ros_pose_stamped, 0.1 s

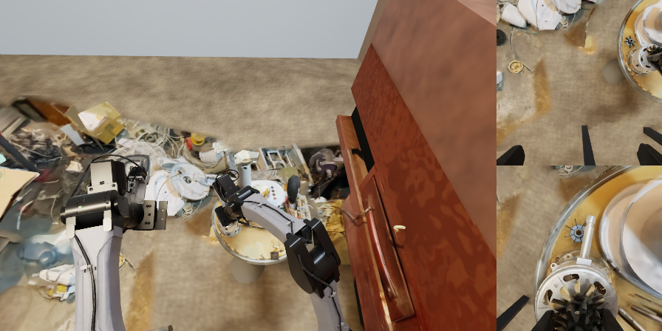R 403 73 87, 35 19 -92, 50 -87 1, 37. L 272 273 311, 46 -2 -89, 0 -100 2, 92. Camera -62 26 893, 66 -3 -75, -2 -100 2
right_pose: {position: {x: 0.4030, y: 0.0728, z: 0.0874}, orientation: {x: -0.945, y: -0.254, z: -0.200, w: 0.049}}
right_gripper: {position: 0.0374}
left_pose: {position: {x: 0.2719, y: 0.2733, z: 0.3110}, orientation: {x: 0.971, y: 0.004, z: 0.238, w: 0.010}}
left_gripper: {position: 0.0920}

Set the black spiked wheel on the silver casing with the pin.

right_pose: {position: {x: 0.4017, y: 0.0737, z: 0.0854}, orientation: {x: -0.946, y: -0.253, z: -0.197, w: 0.051}}
right_gripper: {position: 0.0587}
left_pose: {position: {x: 0.2718, y: 0.2732, z: 0.3111}, orientation: {x: 0.971, y: 0.004, z: 0.239, w: 0.011}}
